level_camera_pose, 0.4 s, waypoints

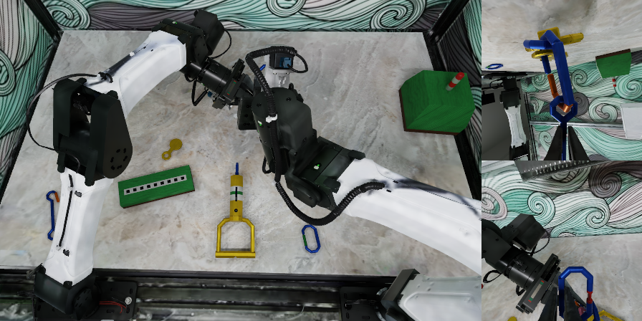R 27 454 368, -19 25 95, 97 19 15, 6. L 31 564 398, 84 43 -32, 43 -17 89, 6. Camera 698, -2 91 42, 100 2 0
R507613342481525595597519515006 L508641350584543468543483589006

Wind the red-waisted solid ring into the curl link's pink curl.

R502608343473499596595514527000 L508639349585542467542484589000
